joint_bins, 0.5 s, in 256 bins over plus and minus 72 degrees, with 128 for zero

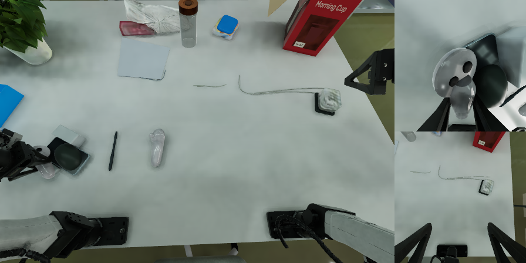R joints -12 76 99 -83 -5 -11, 278 -351 317, 51 -1 -86, 1 -100 2, 94. L joints 51 97 60 -56 11 14, 195 496 42, 12 -17 -98, 59 -78 20, 37. Camera 67 10 559, 40 -3 -91, -3 -100 1

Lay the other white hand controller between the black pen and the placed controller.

128 128 128 128 128 128 255 128 122 145 104 129 128 58
